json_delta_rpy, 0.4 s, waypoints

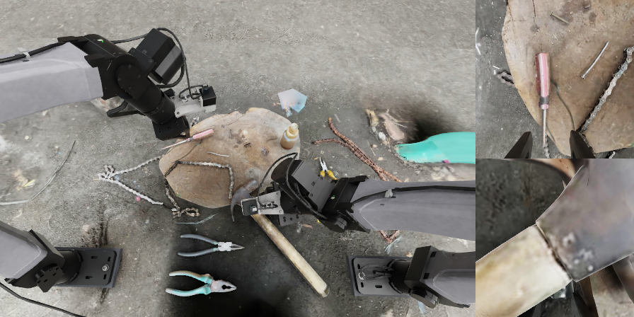R 167 -86 232, 18 44 -88, 95 16 27, 28. L 318 133 344, 14 -21 -97, -92 -38 -5, 36. Camera 37 -12 808, 40 1 -92, 3 -100 0

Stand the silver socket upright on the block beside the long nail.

{"right": {"position": {"x": 1.2, "y": 5.3, "z": -5.7}, "rotation": {"roll": -0.4, "pitch": 0.1, "yaw": -0.1}}, "left": {"position": {"x": -111.1, "y": 84.0, "z": 28.7}, "rotation": {"roll": 0.7, "pitch": 1.0, "yaw": -0.3}}}
